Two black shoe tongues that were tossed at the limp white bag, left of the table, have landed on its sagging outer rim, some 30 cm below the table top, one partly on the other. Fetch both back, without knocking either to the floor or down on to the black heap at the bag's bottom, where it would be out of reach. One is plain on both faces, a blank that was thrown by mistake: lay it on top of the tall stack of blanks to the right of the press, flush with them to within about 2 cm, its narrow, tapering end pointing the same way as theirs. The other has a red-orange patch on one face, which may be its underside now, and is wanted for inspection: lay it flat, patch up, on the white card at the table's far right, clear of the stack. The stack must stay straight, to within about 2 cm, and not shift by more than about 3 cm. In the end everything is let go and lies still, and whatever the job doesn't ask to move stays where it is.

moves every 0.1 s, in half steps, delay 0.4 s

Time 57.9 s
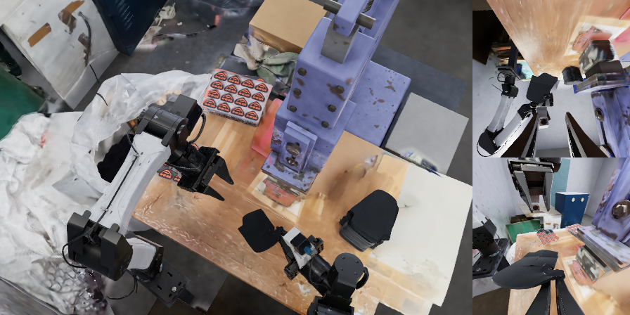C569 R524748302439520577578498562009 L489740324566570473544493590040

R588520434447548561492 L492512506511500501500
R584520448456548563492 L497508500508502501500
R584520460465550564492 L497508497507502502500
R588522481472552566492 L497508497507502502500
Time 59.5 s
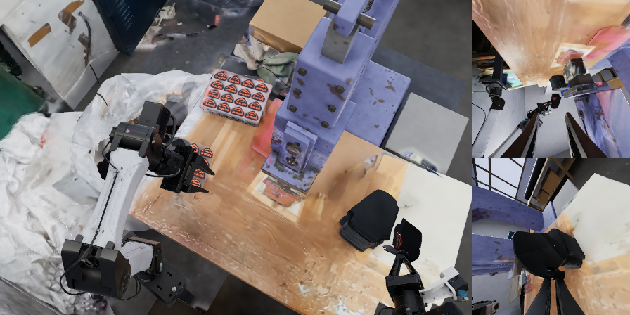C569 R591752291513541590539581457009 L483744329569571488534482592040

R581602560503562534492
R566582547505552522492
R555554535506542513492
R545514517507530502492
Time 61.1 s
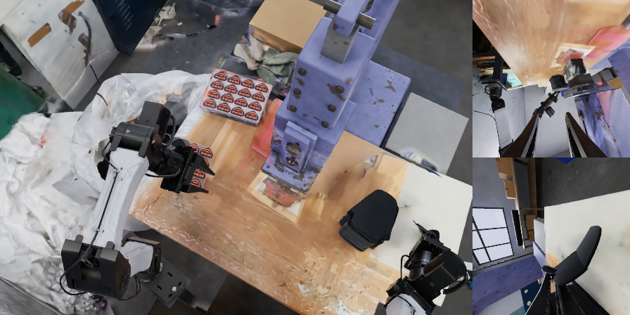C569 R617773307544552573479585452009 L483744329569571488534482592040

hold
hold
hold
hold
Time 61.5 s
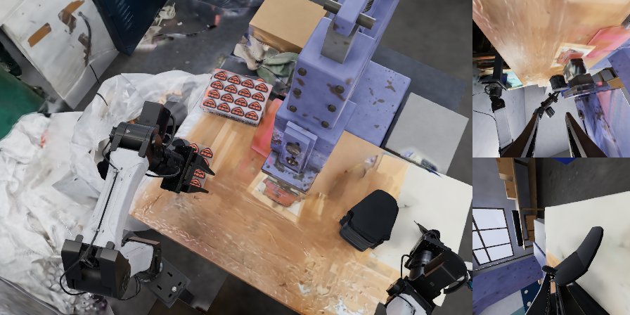C569 R617772307545552573479585452009 L483744329569571488534482592040

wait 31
R512490514
R523480528500502500492
R544470552
R554470567500504500492
R556492573
R552518568497506505492
R527546535495506507492
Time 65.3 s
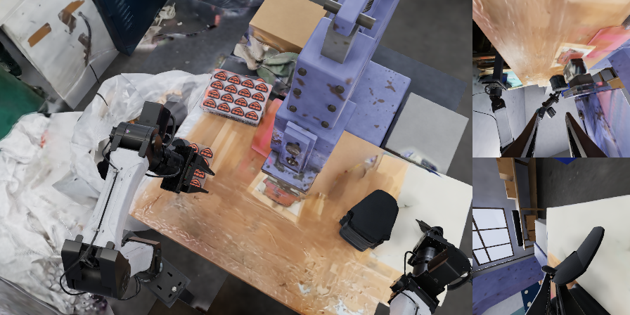C569 R620770310545552573479585452009 L483744329569571488534482592040

R508560506496506508492
R484558472500506506492
R470550455
R461546441
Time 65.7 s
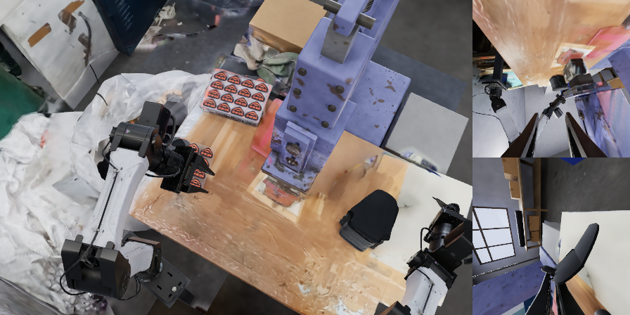C569 R630767323546550574482586453009 L483744329569571488534482592040

R460522437506504498492
R468492446511502491492
R476478450515502487492
R481484456515502487492
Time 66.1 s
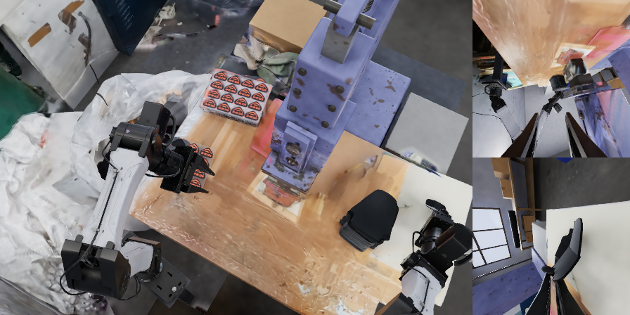C569 R626781320543556571477583449009 L483744329569571488534482592040

R478496458514502488492
R481500469512500490492
R487496475512500490492
R493490482511500488492
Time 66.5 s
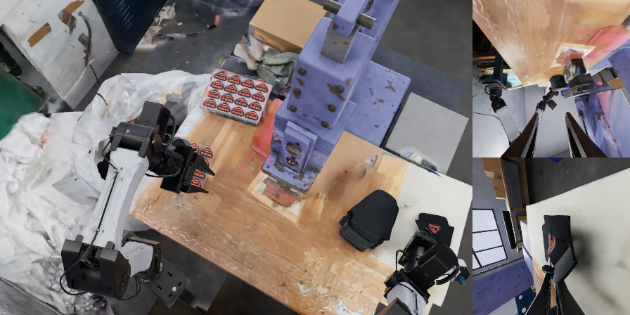C569 R618788310543558569474581447009 L483744329569571488534482592040

R496492485509500492492
R499490490508500494492
R501490492506500495492
R499492493
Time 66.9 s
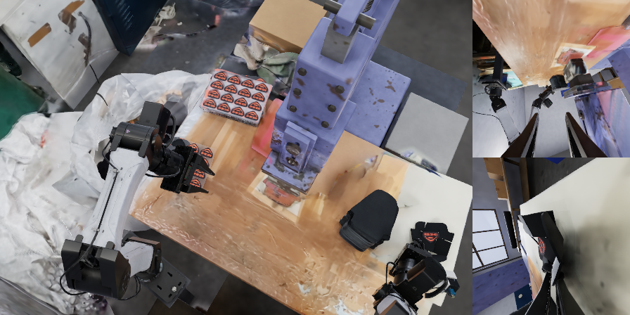C569 R614792304544556570476583449009 L483744329569571488534482592040

R498496491
R496498493
R496498493
R498498494
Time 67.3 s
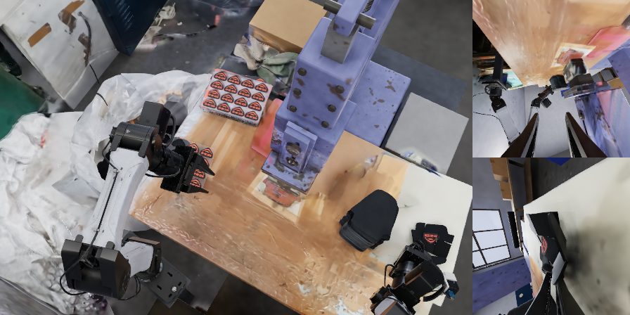C569 R614792304546553571478584451009 L483744329569571488534482592040

R500496497
R502494499
R500494500
hold
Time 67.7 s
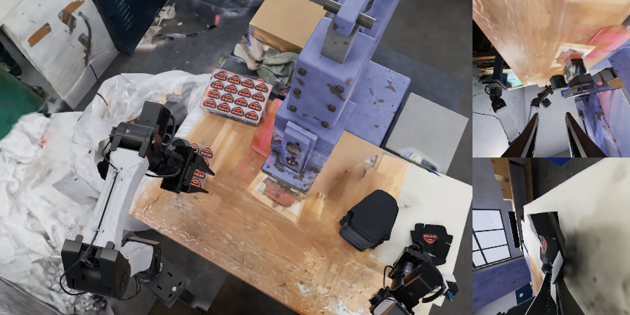C569 R614792303546553571478585451009 L483744329569571488534482592040

hold
R500496500
R500496500
R500496500
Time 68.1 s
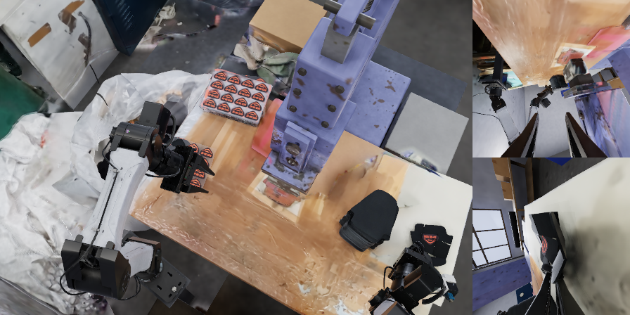C569 R614792303546552572478585452009 L483744329569571488534482592040

R501496502
R501496502
R500496500
hold
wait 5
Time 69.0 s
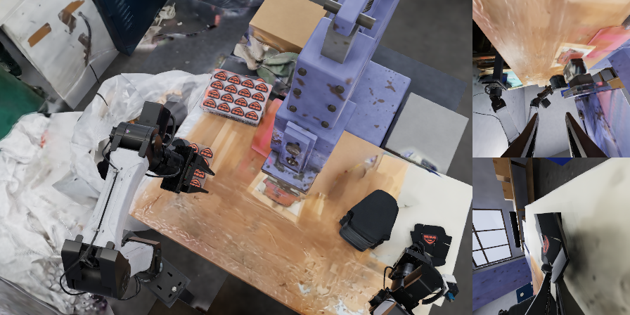C569 R614791303546552572479585452009 L483744329569571488534482592040

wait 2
R500502500498500501514
R499502498498500501506
R497500497498500501514
R498498494500500500506
R495494491500500500515
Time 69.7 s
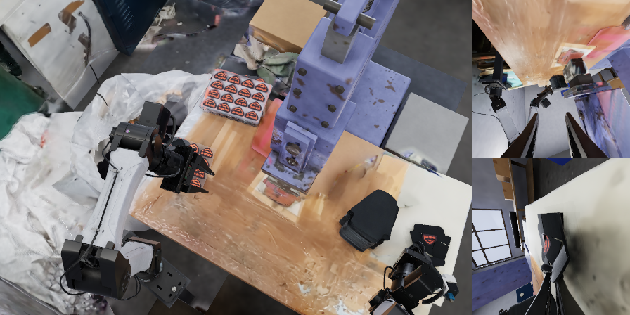C569 R614791303546552572479585452010 L483744329569571488534482592040

R491490486500500500510
R484486474500500500508
R475486461
R465472446492492494505
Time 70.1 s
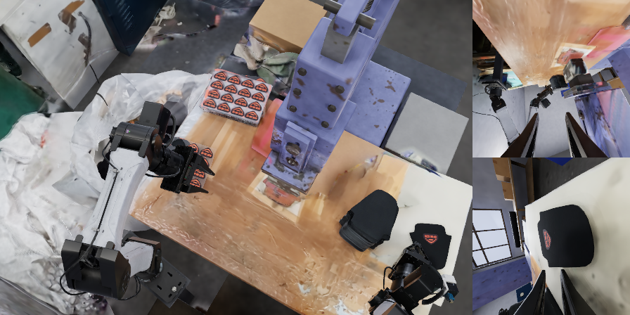C569 R613791302546552572478585452025 L483744329569571488534482592040

R458458441486484486500
R450424440473466471500
R443408441462452461500
R445428450458454465500
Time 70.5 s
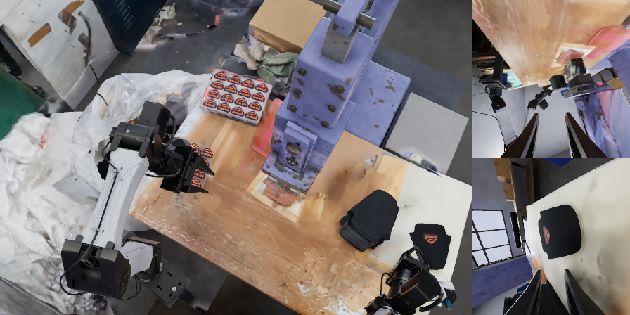C569 R610789298547552572478585452035 L483744329569571488534482592040

R447464459458458475500
R461510475465472493500
R477526485476482502500
R488522495485490504500
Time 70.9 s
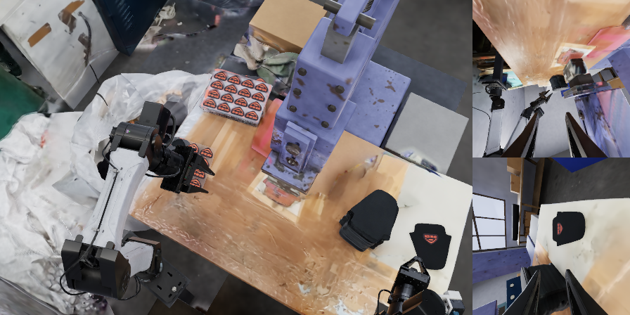C569 R604769287547548574505582443038 L483744329569571488534482592040

R497510500493494504500
hold
R504498505
R504496505
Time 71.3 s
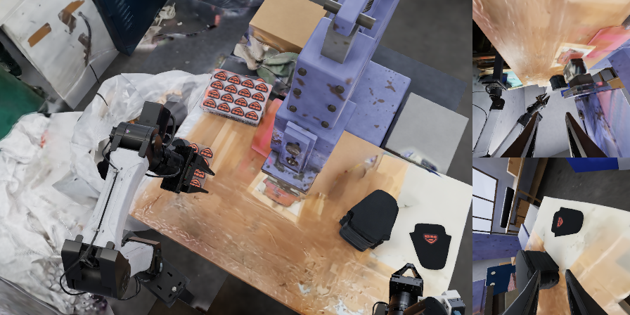C569 R599769284541556572515574434038 L483744329569571488534482592040

R503502503
R501504502
R500504500
hold
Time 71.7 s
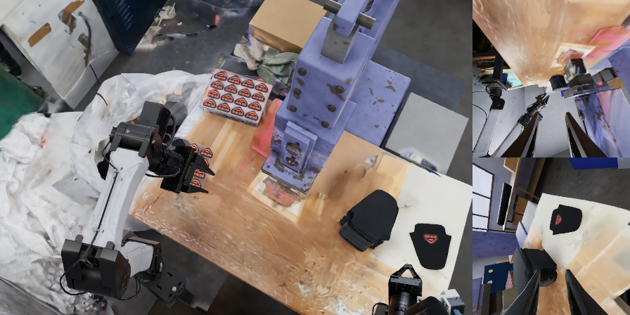C569 R599769284539557572516573433038 L483744329569571488534482592040

hold
hold
hold
hold
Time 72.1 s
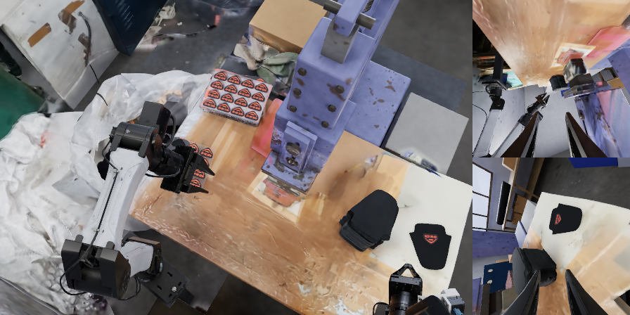C569 R599770284538558572515572433038 L483744329569571488534482592040

hold
hold
hold
hold
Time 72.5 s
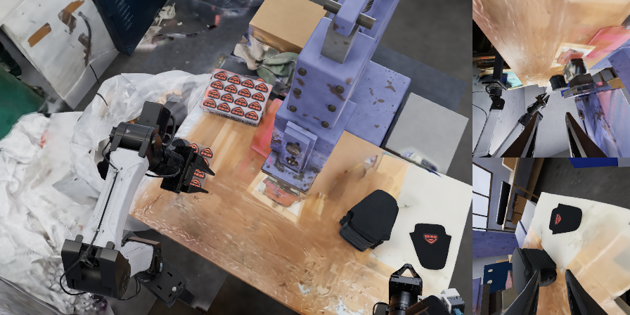C569 R599770284538558572515572433038 L483744329569571488534482592040

hold
hold
hold
hold
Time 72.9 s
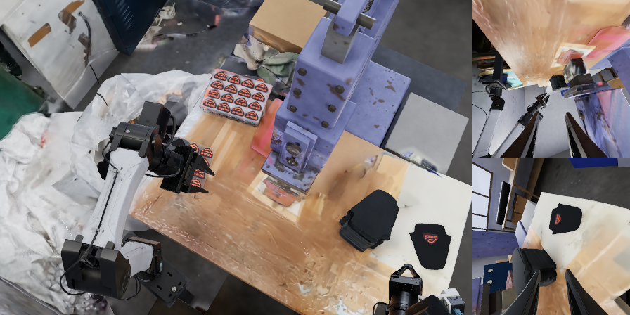C569 R599770284538558572515572433038 L483744329569571488534482592040

hold
hold
hold
hold
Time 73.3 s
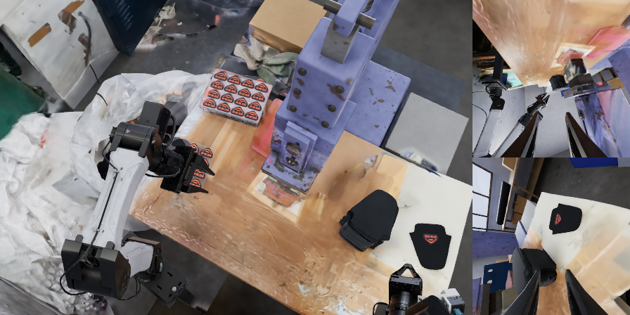C569 R599770284538558572515572433038 L483744329569571488534482592040

done
